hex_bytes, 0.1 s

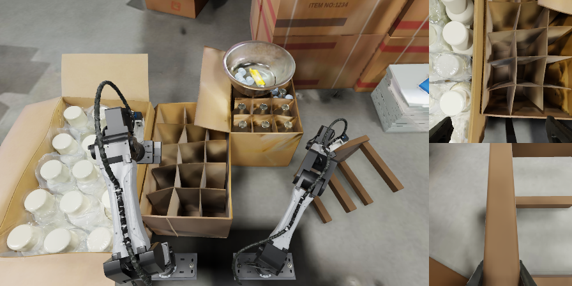R 553 1003 608, 66 68 31, 36 8 -93, 30. L -223 651 388, -3 88 47, 100 2 3, 93. Camera 1286, 0 84 55, 100 0 0

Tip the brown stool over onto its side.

7C87CB82C7CB81D7DFFFF800800800800800800000
